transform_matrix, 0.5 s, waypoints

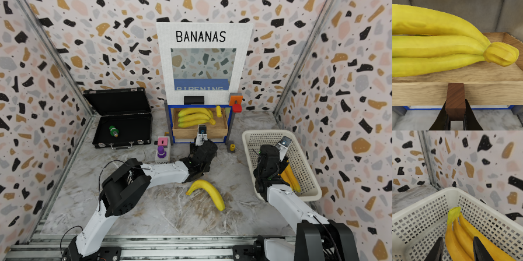R 342 -418 171, 69 -66 -29, -69 -72 1, 38. L 454 -92 135, 98 1 -21, 1 -100 -1, 16. Camera -60 -57 795, 64 -2 -77, -1 -100 1
right matrix: 0.217 -0.690 0.690 0.342 -0.195 -0.723 -0.663 -0.418 0.957 0.009 -0.291 0.171; gripper: 0.038
left matrix: 0.205 0.013 0.979 0.454 -0.003 -1.000 0.014 -0.092 0.979 -0.005 -0.205 0.135; gripper: 0.016

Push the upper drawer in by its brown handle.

right matrix: 0.216 -0.690 0.690 0.342 -0.195 -0.723 -0.663 -0.418 0.957 0.009 -0.291 0.172
left matrix: 0.187 0.010 0.982 0.503 -0.012 -1.000 0.012 -0.096 0.982 -0.014 -0.187 0.147; gripper: 0.001
